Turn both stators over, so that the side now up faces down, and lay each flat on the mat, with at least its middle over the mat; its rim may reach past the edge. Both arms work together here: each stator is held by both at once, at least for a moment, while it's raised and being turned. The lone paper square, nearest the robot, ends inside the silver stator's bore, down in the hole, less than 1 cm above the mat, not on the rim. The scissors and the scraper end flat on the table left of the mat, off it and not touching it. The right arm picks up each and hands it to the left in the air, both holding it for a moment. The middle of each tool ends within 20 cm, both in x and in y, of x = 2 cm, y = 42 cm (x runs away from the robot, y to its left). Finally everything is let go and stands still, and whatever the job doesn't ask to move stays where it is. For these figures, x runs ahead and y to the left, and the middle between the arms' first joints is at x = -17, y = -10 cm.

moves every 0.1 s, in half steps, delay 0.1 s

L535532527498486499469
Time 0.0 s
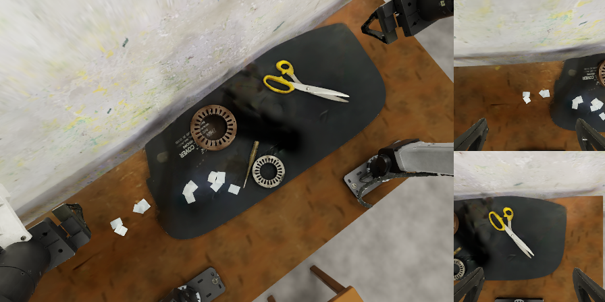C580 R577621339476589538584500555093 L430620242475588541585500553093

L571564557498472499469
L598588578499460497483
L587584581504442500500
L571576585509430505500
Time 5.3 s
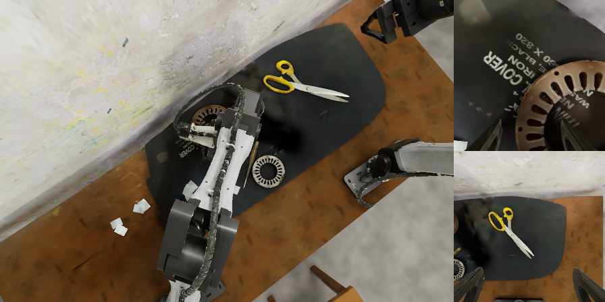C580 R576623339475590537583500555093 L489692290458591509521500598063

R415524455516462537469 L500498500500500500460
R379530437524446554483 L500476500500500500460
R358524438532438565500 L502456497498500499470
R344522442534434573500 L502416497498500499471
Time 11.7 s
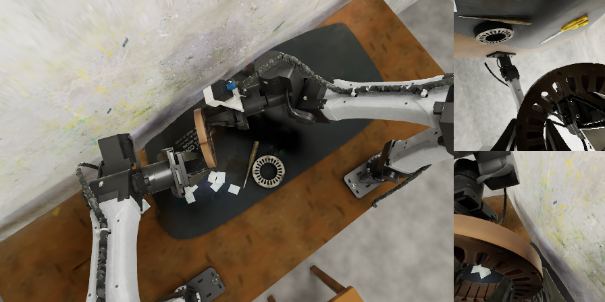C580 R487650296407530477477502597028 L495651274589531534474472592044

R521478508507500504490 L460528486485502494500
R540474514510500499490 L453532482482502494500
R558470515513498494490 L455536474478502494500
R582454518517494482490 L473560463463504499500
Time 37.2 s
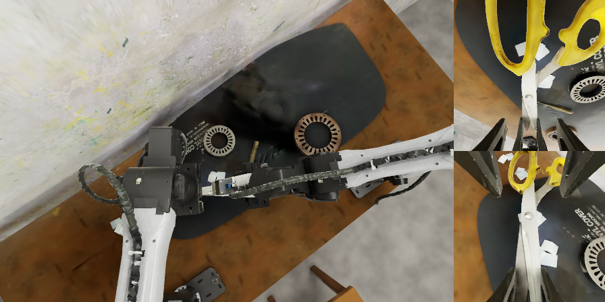C580 R502673258428569493490499599027 L485664257520598502490500599054

hold
hold
hold
R503504499
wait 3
L503526499500498500500
L506552497498496499500
L509558501
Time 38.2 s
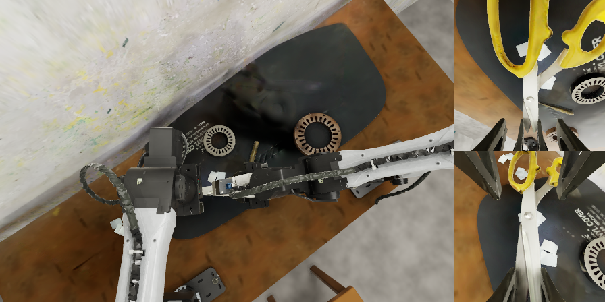C580 R502673258428569493490499599027 L486666256520598500490502599054

L508548514505496499500
L507530525510498499500
L506526522509498501500
L505518519507498500500
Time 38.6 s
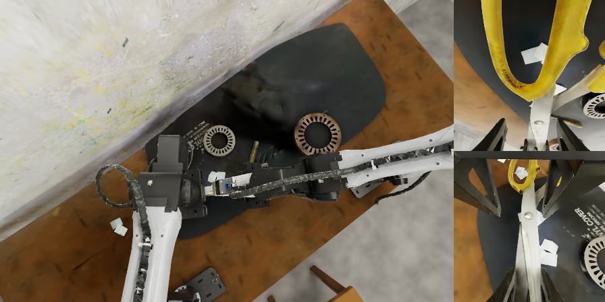C580 R502673258428569493490499599027 L487673255520598500488503599054

L503514515
L501508514
L500506512
L499506509
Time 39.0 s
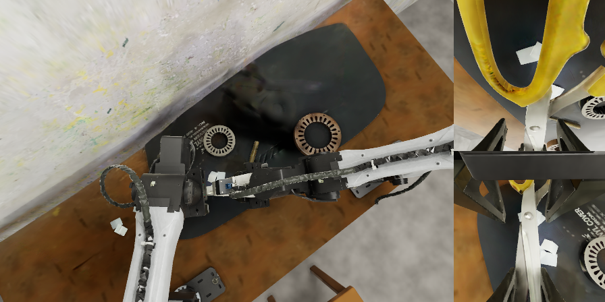C580 R502673258428569493490499599027 L487674256520598502488501599054

L500506507
L499506506
L500504504
L499504502498500499460
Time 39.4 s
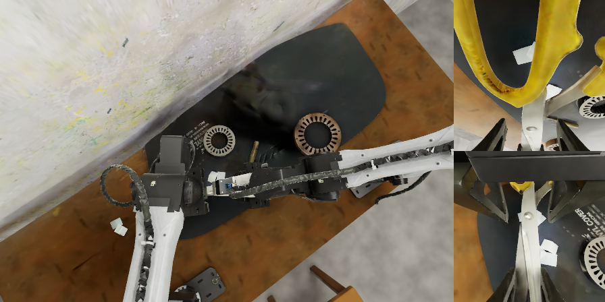C580 R502673258428569493490499599027 L487675257520598503488500599054

L500502500498500499460
L500500500500500500463
L502500501500502500479
L500500500500502500480
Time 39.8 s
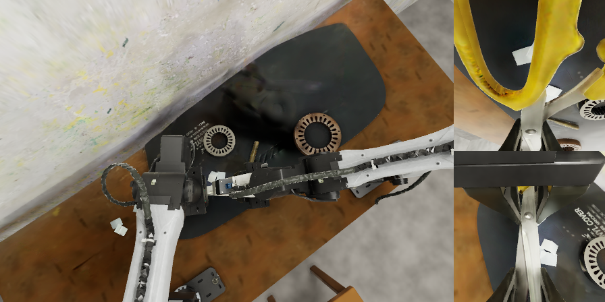C580 R502673258428569493490499599027 L487675257521598502488500599021

L500500500500500500480
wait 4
R503498499500500500530
R504494500500500500530
R523482504500498500525 L493498500
R540472507501494498500 L485498498
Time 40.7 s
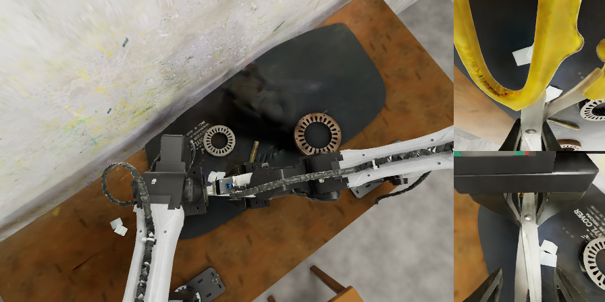C580 R502671258427568493490499599055 L487676257521598502488501599021

R559478525504476493500 L465496489
R575502539506460485500 L446496478
R581544556512434475489 L423496446
R582572554516410468489 L409492417502506501490
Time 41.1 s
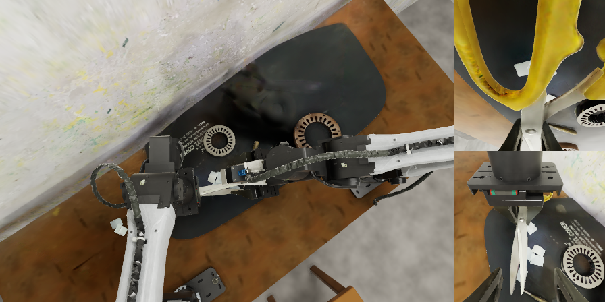C580 R505659265423562488483498599053 L481677255520598502485501599021

R579582543516394465493 L398488390502510501490
R573572529511382469500 L394486376503514499490
R573562517506378473500 L395490370502516501490
R582558515502380473500 L397492366500520500490
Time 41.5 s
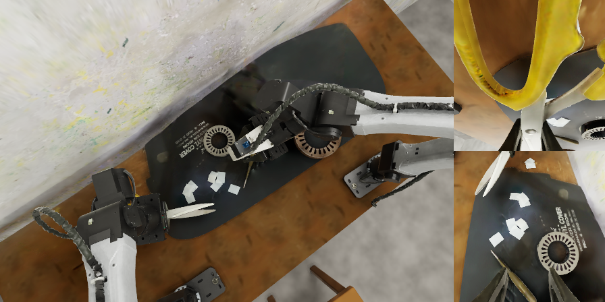C580 R510666283442574466441490580044 L460677237521598504480501598021

R589560510497386473500 L400494366500524500490
R595560507494392471500 L401494368500526500490
R591570490490414473500 L418506383500528500490
R586578479486434473500 L433518401500530500490
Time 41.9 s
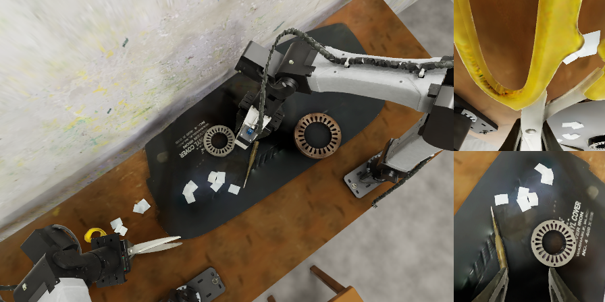C580 R513672292463580453413488548044 L444677219521598504478500598021

R576574465484456477500 L458534441500528500490
R559566467485472478500 L472546468502524504490
R548548473486486480500 L485544489502518504490
R547540472485492478500 L490534497502512504490
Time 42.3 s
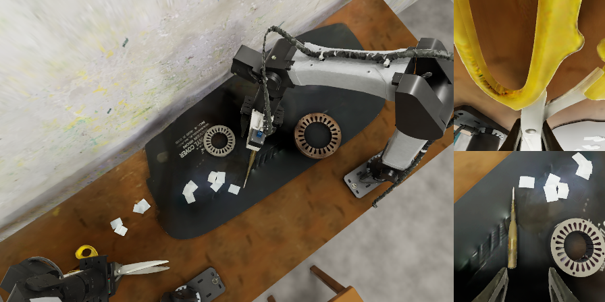C580 R517679292475581446405490529044 L438683209523597501487502599021

R547536472484494477500 L488516500503506506490
R547534472485496475500 L488506500503504506490
R547532472485496475500 L494500499
R547532472485498475500 L495498497
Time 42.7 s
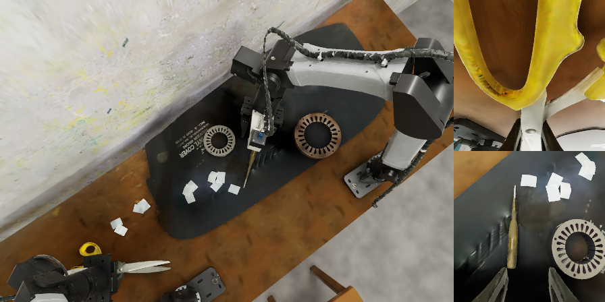C580 R518680292475581446404489527044 L437686209522597502490500600021

R543526474484498477500 L498498496
R535514479488498481500 L498498496
R522502485491500488500 L499498497
R513496489494500494500
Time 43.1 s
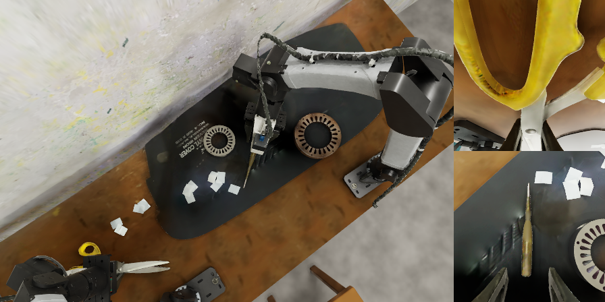C580 R522684289484580442403499526044 L437686209522598502491500600021

R508496493
R502496497
R498496499
R497496501
